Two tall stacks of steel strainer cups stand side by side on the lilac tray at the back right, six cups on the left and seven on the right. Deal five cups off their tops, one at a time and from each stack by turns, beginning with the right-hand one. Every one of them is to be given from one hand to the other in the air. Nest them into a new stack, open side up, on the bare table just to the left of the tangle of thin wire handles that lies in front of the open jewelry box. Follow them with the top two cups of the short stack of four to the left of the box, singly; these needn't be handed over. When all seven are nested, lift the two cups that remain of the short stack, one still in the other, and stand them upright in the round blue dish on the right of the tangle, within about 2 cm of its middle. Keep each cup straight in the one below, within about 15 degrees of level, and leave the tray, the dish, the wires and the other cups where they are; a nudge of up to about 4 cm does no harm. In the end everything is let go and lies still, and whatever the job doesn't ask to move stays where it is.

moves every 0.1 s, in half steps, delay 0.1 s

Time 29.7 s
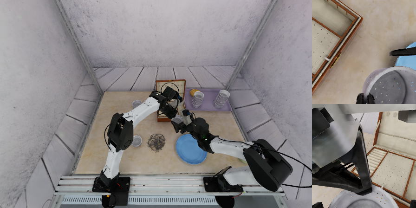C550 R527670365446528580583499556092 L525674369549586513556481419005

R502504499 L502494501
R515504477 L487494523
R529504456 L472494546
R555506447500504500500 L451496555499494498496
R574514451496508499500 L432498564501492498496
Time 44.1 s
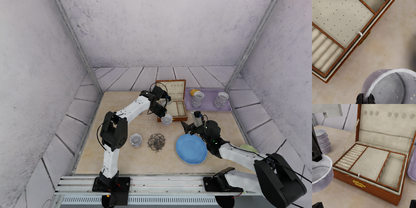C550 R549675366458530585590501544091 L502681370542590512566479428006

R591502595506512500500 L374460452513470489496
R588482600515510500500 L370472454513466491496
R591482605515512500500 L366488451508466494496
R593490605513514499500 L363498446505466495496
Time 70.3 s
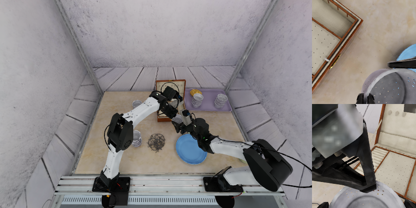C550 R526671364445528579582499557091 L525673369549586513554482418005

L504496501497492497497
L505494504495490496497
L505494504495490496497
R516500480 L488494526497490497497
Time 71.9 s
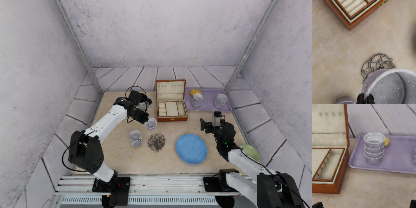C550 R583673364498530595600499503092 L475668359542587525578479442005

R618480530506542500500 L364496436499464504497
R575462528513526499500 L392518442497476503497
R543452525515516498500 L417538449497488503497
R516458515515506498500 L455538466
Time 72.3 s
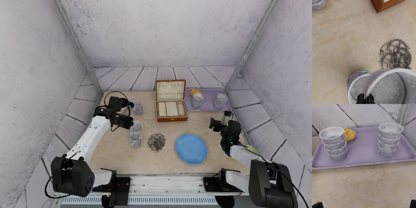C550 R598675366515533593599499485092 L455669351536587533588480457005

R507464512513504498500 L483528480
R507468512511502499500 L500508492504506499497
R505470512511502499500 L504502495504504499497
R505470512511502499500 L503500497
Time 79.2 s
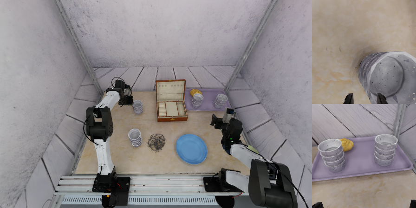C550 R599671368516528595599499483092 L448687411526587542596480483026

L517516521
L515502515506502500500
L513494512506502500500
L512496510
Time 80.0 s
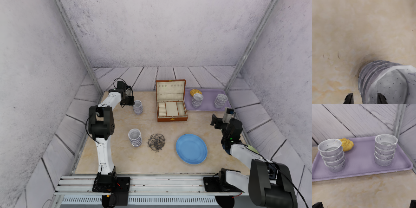C550 R599671368516528595599499483092 L450689413526586544596480482026

hold
hold
hold
hold
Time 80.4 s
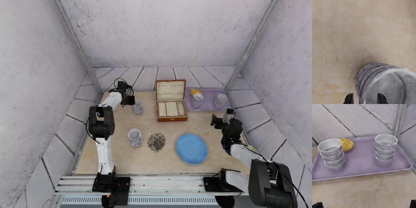C550 R599671368516528595599499483092 L450689414526586544596480482026

L498502499500500500474
L498502499498500499474
L498502499498500499491
hold
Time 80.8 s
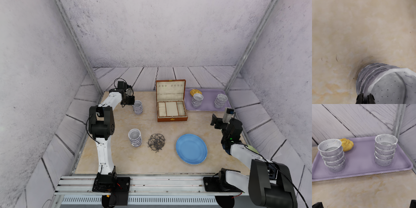C550 R599671368516528595599499483092 L450689414526586545596480481006

L501502496
L501502496
L501502496
L499502496
L499480496
L501456496
L502434492
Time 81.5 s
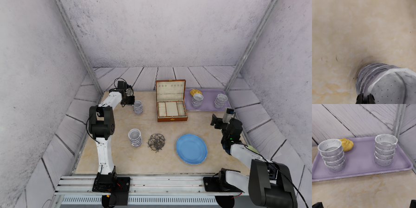C550 R599671368516528595599499483092 L450688414526586543596480482006

L501420488
L503430445499506502496
L504436405498512501496
L506432362499518502496
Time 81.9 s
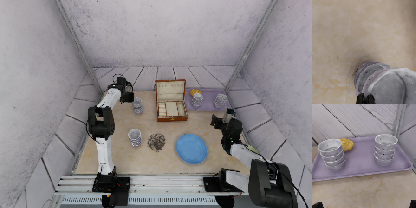C550 R599671368516528595599499483092 L450681410526587541596480482006

L507422346504522501496
L512422341507526498496
L514430342507528498496
L516442342505528497496
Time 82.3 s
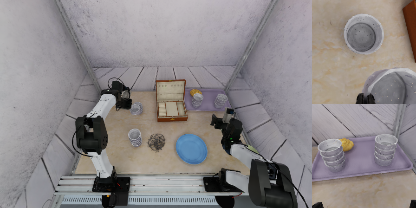C550 R599671368516528595599499483092 L450671386528588538595481474006

L517450338501528498496
L517460338501530498496
L516466340498532499496
L514494363498526499496
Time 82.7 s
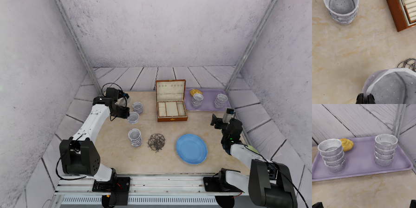C550 R599671368516528595599499483092 L451664363532588536591481464006

L513518387498520499496
L510528428497514497496
L507522460499510498496
L509506484503508497496
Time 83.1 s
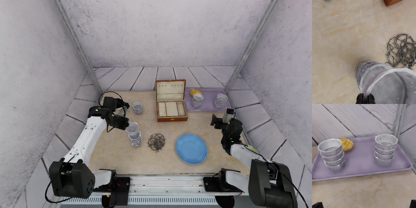C550 R599671368516528595599499483092 L452667350534589531589481459006

L507500490505506497496
L507498490505506497496
L509496492505506497496
L509496492505506495496
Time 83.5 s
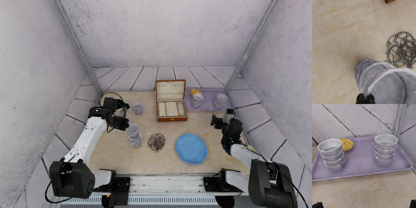C550 R599671368516528595599499483092 L452668350534589531589480459006

L507496491505506497496
L505494495505504497496
L502494499
hold
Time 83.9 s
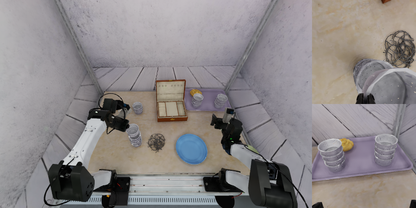C550 R599671368516528595599499483092 L453667349536588532588480456006

hold
hold
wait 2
L501516504505500497496
L502532507508500494496
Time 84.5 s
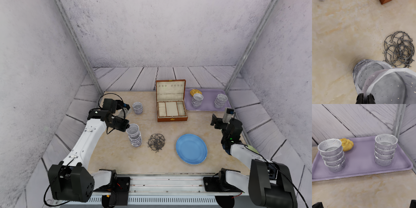C550 R599671368516528595599499483092 L453667349536587532587480456006

L500544506508500494496
L501540513510500495496
L501528517511500497496
L499520516511498499496
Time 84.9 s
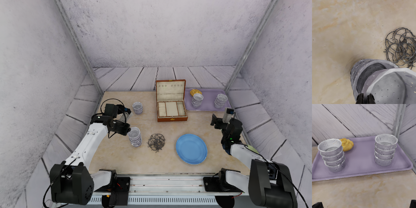C550 R599671368516528595599499483092 L454675348540586533586478454006

L495520511506498502496
L492522506
L488520505498496506496
L487518502496494507496
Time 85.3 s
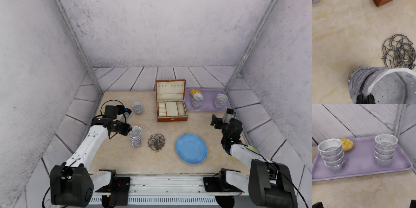C550 R599671368516528595599499483092 L456675349543583537585477452006

L485518500495494509496
L486516498495494509496
L487514501496494507496
L489510501496496505496
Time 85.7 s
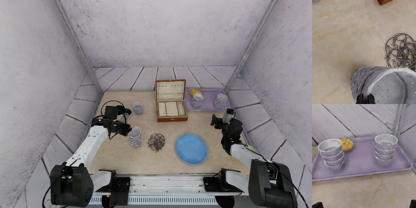C550 R599671368516528595599499483092 L454677349540584537586479453006

L494508500
L498504499
hold
hold
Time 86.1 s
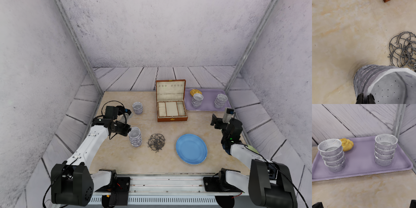C550 R599671368516528595599499483092 L454678349538585536587480454006

L500500500498500499522
L500500500498500499522
L501500498498500499516
hold
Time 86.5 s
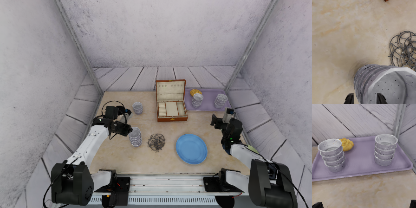C550 R599671368516528595599499483092 L454678349538585535587480454026

L500496500
L500496500
L501474502
L501450502
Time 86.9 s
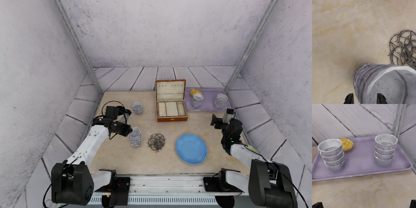C550 R599671368516528595599499483092 L454678349538586534587480455026

L501436519502498499500
L497434532502496499500
L491464568498490499500
L486492600496484499500
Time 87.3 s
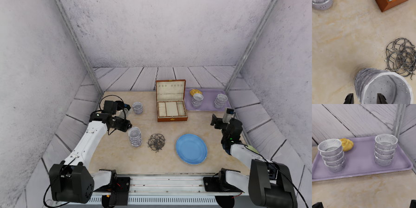C550 R599671368516528595599499483092 L454668354538585537587480455026

L480512627496480499500
L478518643500478500500
L477518654506476502500
L477520660510474503500
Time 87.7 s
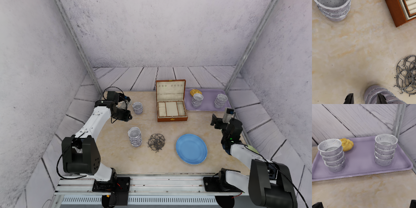C550 R599671368516528595599499483092 L452673374535587535591478464026

L476528657510474503500
L474536655510472503500
L473534638510474501500
L476530622510478501500
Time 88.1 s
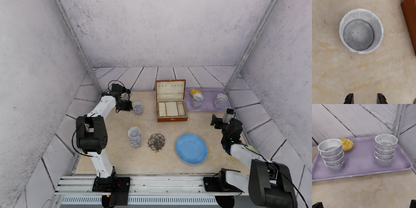C550 R599671368516528595599499483092 L449680396530587539594479475026

L480514584508484500500
L484502556508488500500
L489494530506492502500
L490492520506494502500
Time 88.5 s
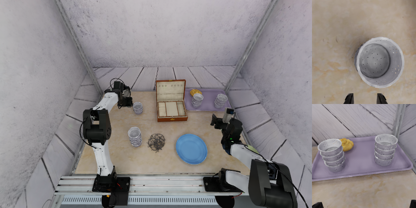C550 R599671368516528595599499483092 L448683405528587541596479480026

L491496518506496502500
L492500514
L492500514
L492500514
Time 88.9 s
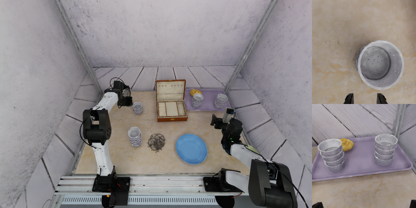C550 R599671368516528595599499483092 L448682406527586542596480480026

L495500511
L496498507
L499498504
hold
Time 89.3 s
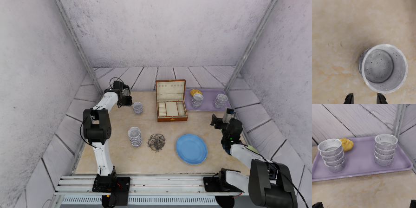C550 R599671368516528595599499483092 L447683407526586544596480481026

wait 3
L505516510
L509534519
L514548525
L518552524
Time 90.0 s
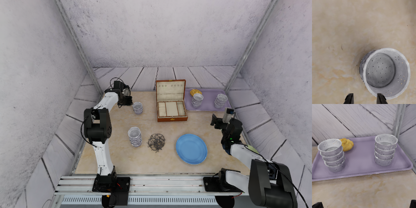C550 R599671368516528595599499483092 L447686409526586544596480482026

L520546524
L522540525
L521524521
L519514514
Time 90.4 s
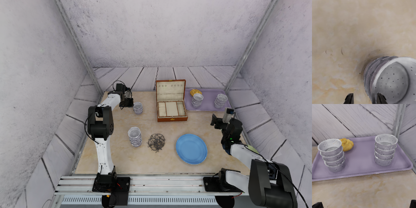C550 R599671368516528595599499483092 L448694413526587543596480483026

L514504508
L513500506
L512500503
L513502499
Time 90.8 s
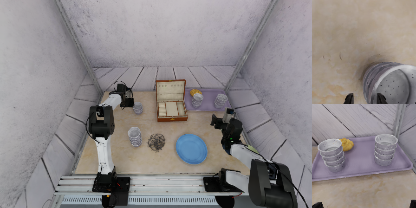C550 R599671368516528595599499483092 L448694414526586544596480482026

L511504497
L511504497
L511504497
L507504498
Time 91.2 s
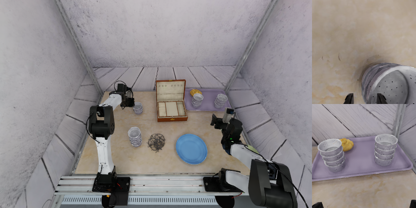C550 R599671368516528595599499483092 L449694414526586544596480482026

hold
hold
hold
hold
L498500499500498500475
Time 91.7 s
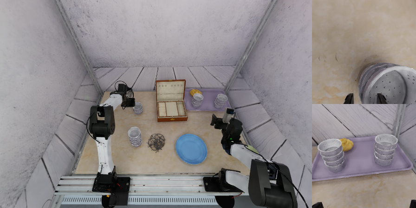C550 R599671368516528595599499483092 L450695414526586544596480481026

L498500499500500500475
L499502498500500500491
L499502496
L501502496
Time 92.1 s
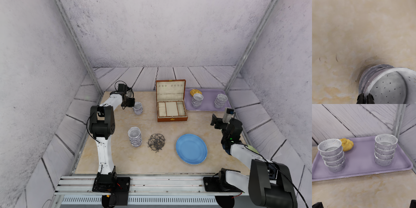C550 R599671368516528595599499483092 L450694414526586545596480482004

L501502496
L499502498
L499502496
L501478496
L501456496
L500430492
L500406492
L503400453502506501497
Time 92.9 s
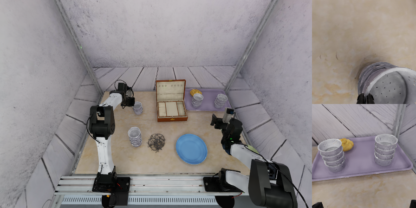C550 R599671368516528595599499483092 L450691414526587543596480482004

L504396412502512501497
L506392371502516501497
L510394349502522499497
L513404344502526499497
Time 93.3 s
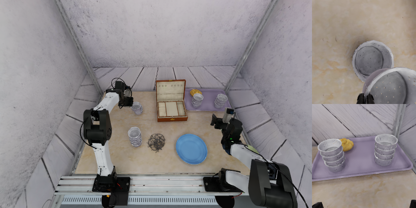C550 R599671368516528595599499483092 L449678398526587541596481479004

L516416340501528498497
L519424339499528498497
L520428337496528499497
L520432337494530498497
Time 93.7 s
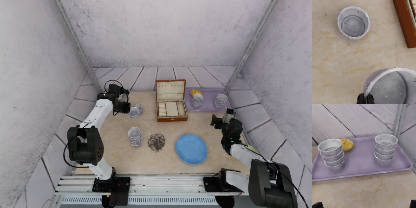C550 R599671368516528595599499483092 L450666375530587539593482469004

L518440337494530498497
L516472357492526498497
L515502375492520498497
L513516418492514498497
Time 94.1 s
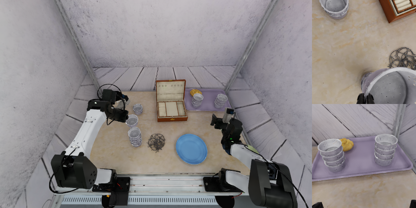C550 R599671368516528595599499483092 L452660355533587536590483460004

L509514453495510496497
L508500479499508496497
L508494486501508496497
L510492488502506494497
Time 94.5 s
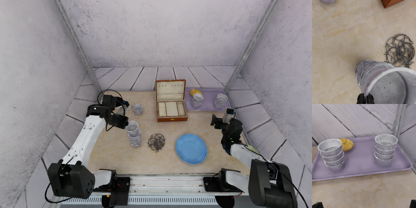C550 R599671368516528595599499483092 L452663350533589532589482459004

L510492488502506494497
L508492488502506494497
L508492488501506496497
L507490490501504496497
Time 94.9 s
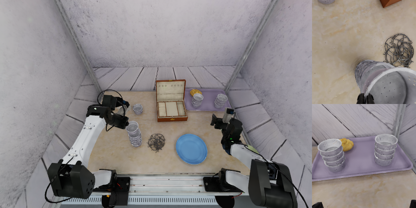C550 R599671368516528595599499483092 L453663350534588532588481457004

L505492491
L502494492
L501498496
hold
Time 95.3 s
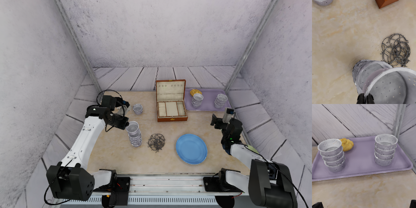C550 R599671368516528595599499483092 L453661349536588532588480456004

hold
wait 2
L501516504504500501497
L502530507508500502497
L502544509508500502497
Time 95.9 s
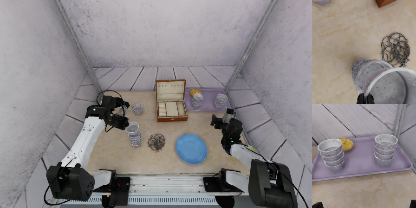C550 R599671368516528595599499483092 L453664348536588531588480456004

L502544513510500503497
L501532519510498501497
L499526518512498501497
L498520516510498503497
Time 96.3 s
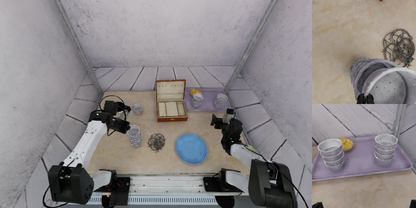C550 R599671368516528595599499483092 L454669348537587533587480455004

L497522512505498505497
L495524511500496506497
L491522508498496508497
L490522507498496508497
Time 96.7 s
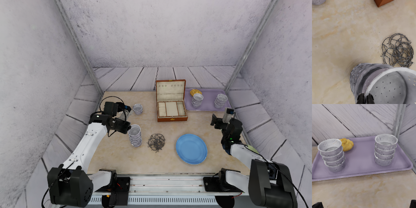C550 R599671368516528595599499483092 L455669348539585535586479453004

L488520505498496508497
L488522505498496508497
L488520505496496507497
L493512504496496505497
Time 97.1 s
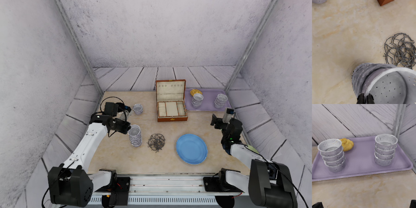C550 R599671368516528595599499483092 L454673348536587534587481455004

L498496506
L501496504
L501496504
L501496504
L501496504502500501523
L501496504502500501523
L501494502502500499517
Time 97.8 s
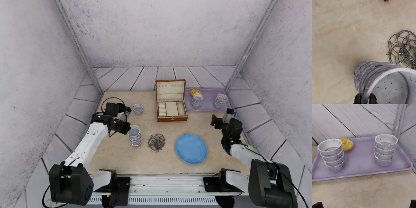C550 R599671368516528595599499483092 L453673349534588534588483456025

L503490503
L504490501
L504490501
L504468501
L504446501
L502432515505500497500
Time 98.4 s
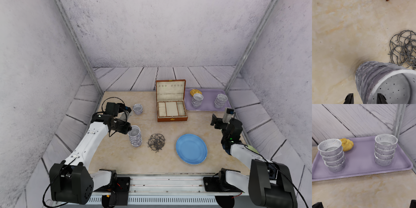C550 R599671368516528595599499483092 L453670350534587535588484455026

L502436523503500497500
L498474558505500497500
L495508590506500500500
L492544614513498499540
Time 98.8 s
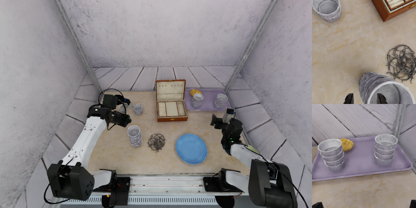C550 R599671368516528595599499483092 L454662358534585540588485455026

L491556633523498498540
L493568635534500499540
L492584631539500501528
L493602621537500500518
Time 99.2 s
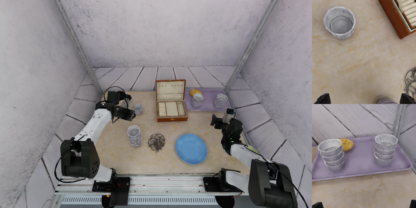C550 R599671368516528595599499483092 L453674377534581549589489456088

L493604621539498501505
L490586614539498503500
L489570605539498503500
L489536576530498502500
